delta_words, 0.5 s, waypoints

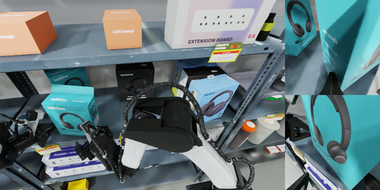R -226 499 322, -70 21 68, 69 -3 72, 94. L -382 489 369, 54 24 81, 83 1 -56, 0. Camera 547, 0 65 76, 100 0 0

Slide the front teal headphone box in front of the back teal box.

R left 23 up 4 away 1 tipnear 1 cw 2 close 1 L left 7 up 6 near 27 tipaway 1 cw 8 tipright 2
